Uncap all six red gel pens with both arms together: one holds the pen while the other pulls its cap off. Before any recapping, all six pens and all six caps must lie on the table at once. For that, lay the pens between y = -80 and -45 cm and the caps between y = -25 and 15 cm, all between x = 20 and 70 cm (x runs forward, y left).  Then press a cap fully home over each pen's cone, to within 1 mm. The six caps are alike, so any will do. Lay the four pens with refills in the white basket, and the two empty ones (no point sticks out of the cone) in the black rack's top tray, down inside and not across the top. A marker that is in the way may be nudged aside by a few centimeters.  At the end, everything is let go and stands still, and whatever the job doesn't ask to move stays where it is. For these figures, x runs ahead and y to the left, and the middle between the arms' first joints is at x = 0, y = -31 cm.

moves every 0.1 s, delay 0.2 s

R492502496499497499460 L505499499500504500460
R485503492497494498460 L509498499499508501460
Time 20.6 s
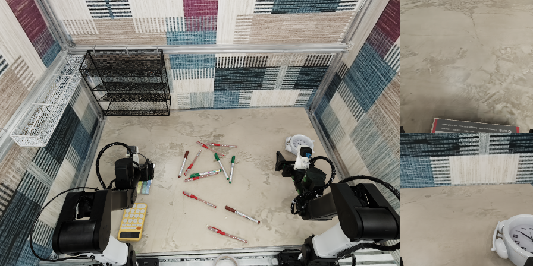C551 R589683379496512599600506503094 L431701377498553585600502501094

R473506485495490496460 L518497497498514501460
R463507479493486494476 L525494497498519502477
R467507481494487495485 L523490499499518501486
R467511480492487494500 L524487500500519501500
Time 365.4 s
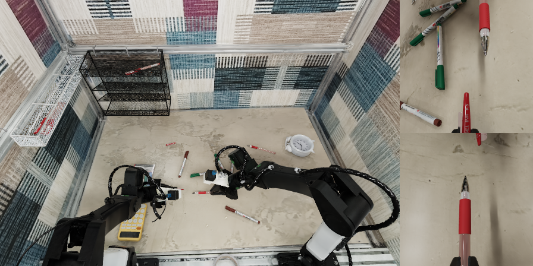C551 R508699342428569495498505600008 L474699347572556540503556417009

R490490512505500503493 L502487504510501501492
R492490512505501503493 L501487506509501500492
R493490512505501503493 L501488506508501500492
R493489512505501503493 L501488506507501500492
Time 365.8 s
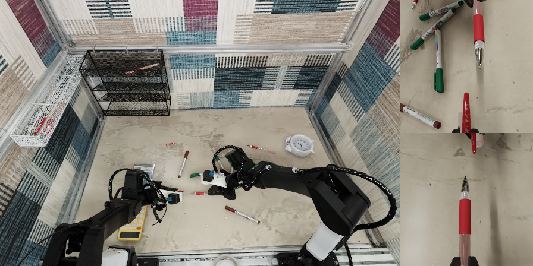C551 R507699342428569495497505600008 L475699346572556541501558419009

R493489512505500503493 L501488506507501500492
R493490511504500503493 L501490505506501500492
R495494508503500502493 L501492504505501500492
R499499503 L501495503
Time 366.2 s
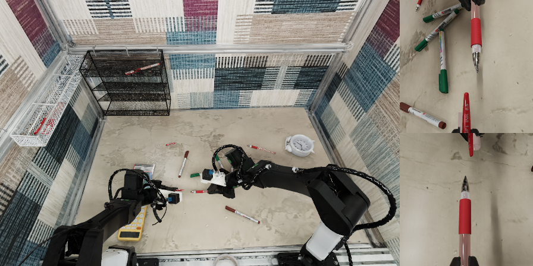C551 R505697344427568497498502600008 L475697347572554543501562421009

L501497502
L501498501
hold
hold
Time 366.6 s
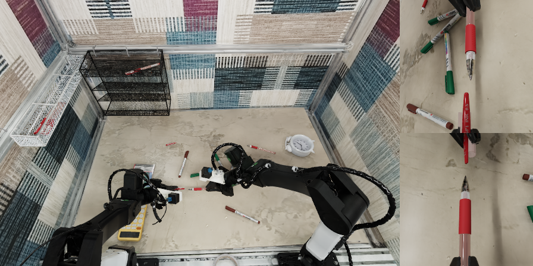C551 R505697345426567498498501600008 L475696348572553544501563423009

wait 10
R500501500
R499500501
R497499503
R496498506
R493497506
R490495506
R491494505
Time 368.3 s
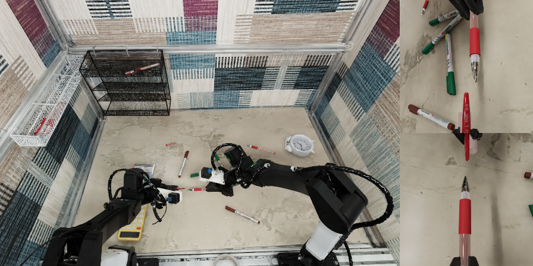C551 R504698345427568497498501600008 L475696348573553544500564423009

R490494503
R488495501
R486495500
R489495501
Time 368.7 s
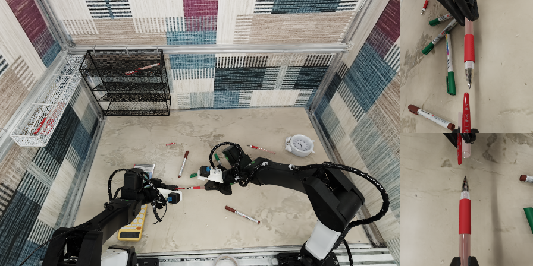C551 R503697346427568498497500600008 L475696348573553544500564423009

R491494502
R493493503
R494493503
R494493503
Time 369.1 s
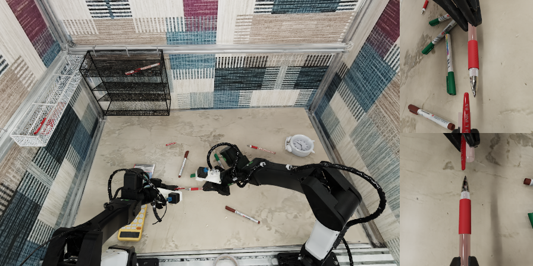C551 R502698346427568497497501600008 L475696348573553544500564423009

R494493503
R494495502
R497498500
hold
hold
